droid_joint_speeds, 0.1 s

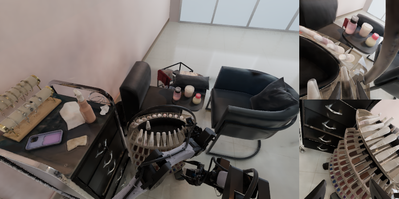R joints -30 84 14 -7 -65 -106, 217 -178 305, 53 74 -40, 82 -34 47, 63. L joints -58 159 134 -11 -52 -50, 457 -262 331, 94 -1 -35, 11 -94 33, 22. Camera -58 2 1111, 70 -2 -71, -5 -100 -2

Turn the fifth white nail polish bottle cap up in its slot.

[0.00, 0.00, 0.00, 0.00, 0.00, 0.00, 0.31, 0.00, -0.59, -0.68, 0.13, 0.08, 0.14, 0.78]
